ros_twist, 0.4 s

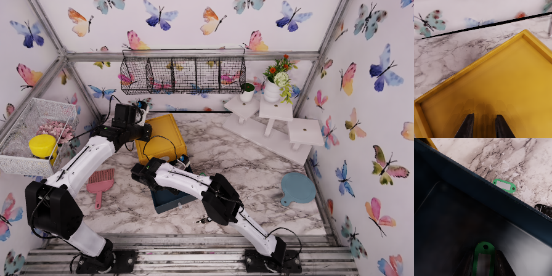R 284 48 96, 45 -34 -83, -60 -80 0, 22. L 451 186 237, 70 -18 -69, -25 -97 -1, 21. Camera -117 -62 893, 62 0 -78, 0 -100 0

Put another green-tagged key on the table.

right_twist: {linear: {x: -0.043, y: 0.025, z: 0.183}, angular: {x: 0.47, y: -0.28, z: 0.09}}
right_gripper: {position: 0.020}
left_twist: {linear: {x: 0.000, y: 0.001, z: 0.000}, angular: {x: 0.01, y: 0.00, z: 0.00}}
left_gripper: {position: 0.020}
